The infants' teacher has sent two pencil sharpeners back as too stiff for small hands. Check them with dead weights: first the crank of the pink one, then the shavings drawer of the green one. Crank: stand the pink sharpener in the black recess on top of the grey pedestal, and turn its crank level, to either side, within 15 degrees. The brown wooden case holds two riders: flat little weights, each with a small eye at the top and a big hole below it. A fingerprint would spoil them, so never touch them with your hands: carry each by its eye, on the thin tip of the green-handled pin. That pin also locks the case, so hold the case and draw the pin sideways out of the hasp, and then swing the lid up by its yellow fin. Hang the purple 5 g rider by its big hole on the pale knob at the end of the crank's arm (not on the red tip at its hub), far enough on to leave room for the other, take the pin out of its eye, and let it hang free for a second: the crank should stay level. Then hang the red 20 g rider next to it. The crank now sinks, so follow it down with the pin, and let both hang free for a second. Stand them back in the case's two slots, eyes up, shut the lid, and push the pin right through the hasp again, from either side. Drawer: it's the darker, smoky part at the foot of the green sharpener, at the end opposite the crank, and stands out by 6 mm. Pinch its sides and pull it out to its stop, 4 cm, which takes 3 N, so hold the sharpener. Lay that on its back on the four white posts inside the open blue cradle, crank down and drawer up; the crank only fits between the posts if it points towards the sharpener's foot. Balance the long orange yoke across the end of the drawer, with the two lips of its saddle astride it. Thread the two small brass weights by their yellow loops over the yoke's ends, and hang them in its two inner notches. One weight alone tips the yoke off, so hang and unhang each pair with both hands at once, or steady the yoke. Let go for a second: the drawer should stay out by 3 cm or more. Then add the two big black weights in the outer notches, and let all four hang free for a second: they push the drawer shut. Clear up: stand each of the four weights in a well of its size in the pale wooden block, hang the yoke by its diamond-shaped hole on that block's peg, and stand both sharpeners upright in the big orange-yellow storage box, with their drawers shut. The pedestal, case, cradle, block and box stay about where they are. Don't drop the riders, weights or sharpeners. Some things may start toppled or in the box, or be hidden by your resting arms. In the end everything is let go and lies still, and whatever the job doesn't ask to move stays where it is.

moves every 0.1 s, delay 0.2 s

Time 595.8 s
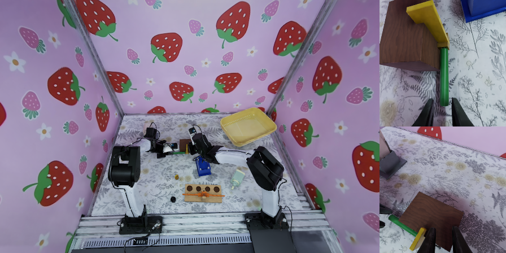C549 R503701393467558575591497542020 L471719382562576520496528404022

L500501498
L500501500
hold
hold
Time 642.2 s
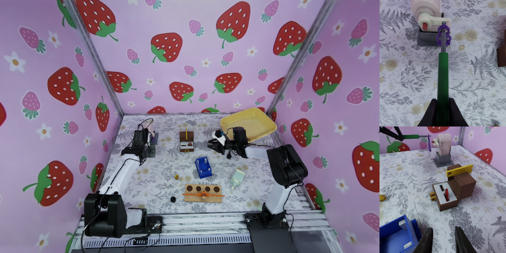C549 R526697387413536533535498594027 L443694370500583556600502498013

L502500502
hold
hold
hold
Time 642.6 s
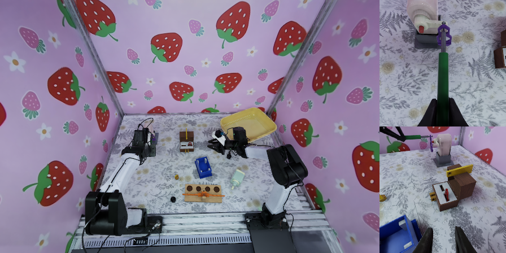C549 R526697387413536533535498594027 L444694371502582557600501496013

L500502499
L500502499
L500502499
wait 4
L501501502
L502501505
L502501505
L501497505
L501493504
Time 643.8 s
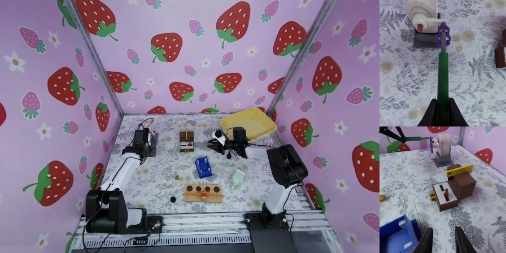C549 R526697387413536533535498594027 L444695371502583555600501496013

L501492504
L501492504
L501492504
L501493504
L501496502
L500498501
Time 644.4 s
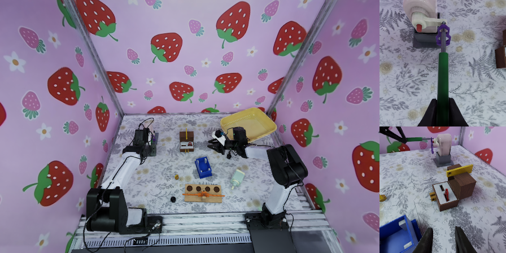C549 R526697387413536533535498594027 L444695372502583556600501496013

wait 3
L499499503
L499499505
L499499505
L499501503
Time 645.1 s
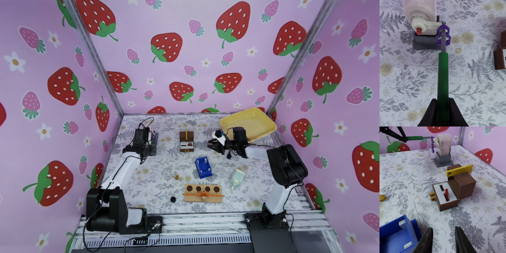C549 R526697387413536533535498594027 L444694373502582557600501496013

L499504501
L499504501
L499504501
L499504501
L499503501
hold
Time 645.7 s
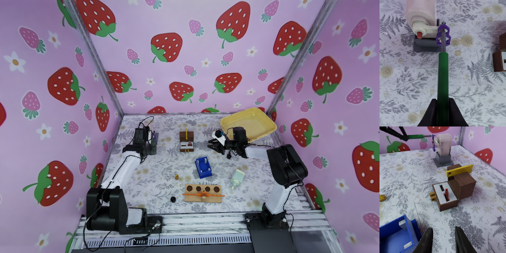C549 R526697387413536533535498594027 L444694374502582557600501496013

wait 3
L500500502
L500500505
L500500504
L500500502
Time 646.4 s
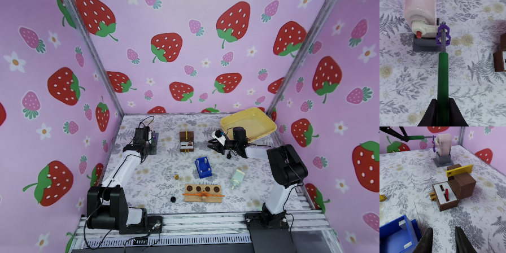C549 R526697387413536533535498594027 L444694374502582557600501496013

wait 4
L499500503
L499500505
L499500505
L499501503
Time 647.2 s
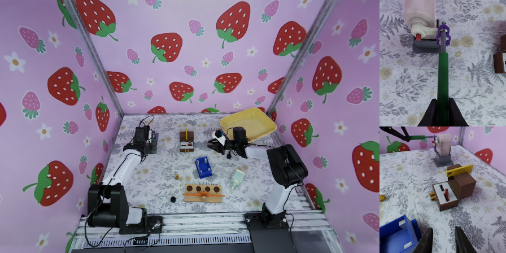C549 R526697387413536533535498594027 L444694376502582557600501496013

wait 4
L499508496498500500490
L499515492497501500490
L499514495498501500490
L500512497499500501490
